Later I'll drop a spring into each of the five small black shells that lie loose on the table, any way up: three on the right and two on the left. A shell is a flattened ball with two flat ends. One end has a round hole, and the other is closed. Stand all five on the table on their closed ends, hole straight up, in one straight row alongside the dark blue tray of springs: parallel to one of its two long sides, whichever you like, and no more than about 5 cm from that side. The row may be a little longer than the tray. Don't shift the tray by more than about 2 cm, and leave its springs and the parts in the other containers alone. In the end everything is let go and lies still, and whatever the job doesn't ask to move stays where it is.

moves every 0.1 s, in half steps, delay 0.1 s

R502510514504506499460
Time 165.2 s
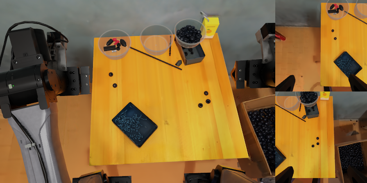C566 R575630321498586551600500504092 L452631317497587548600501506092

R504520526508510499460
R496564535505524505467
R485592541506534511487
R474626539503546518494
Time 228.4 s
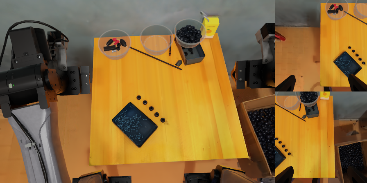C566 R575630321498586550600500504092 L452630317497587549600501505091

hold
hold
hold
hold
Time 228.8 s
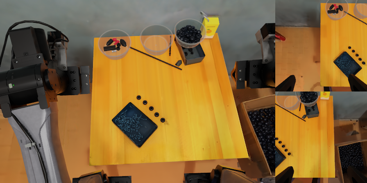C566 R575630321498586550600500504092 L452630317497587549600501505091

hold
hold
hold
hold
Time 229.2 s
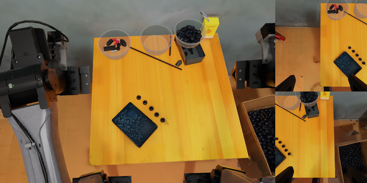C566 R575630321498586550600500504092 L452630317497587549600501505091

hold
hold
hold
hold
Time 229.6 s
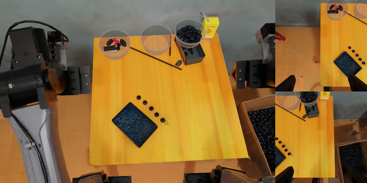C566 R575630321498586550600500504092 L452630317497587549600501505091

done
